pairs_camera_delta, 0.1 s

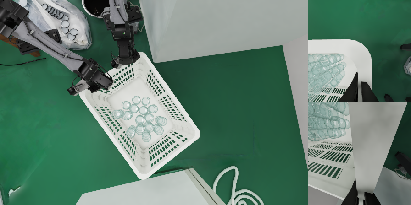R -116 -241 801, 11 19 98, -59 -78 22, 8. L -341 -80 772, -38 30 87, -58 -81 2, 5. Camera 1110, 10 -5 -99

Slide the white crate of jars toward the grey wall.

R: position x=-16 y=-33 z=-14 rotation rx=+1.4 ry=-4.8 rz=-11.8 grip=-8 | L: position x=+20 y=+12 z=-6 rotation rx=-2.0 ry=+1.4 rz=-9.5 grip=-5
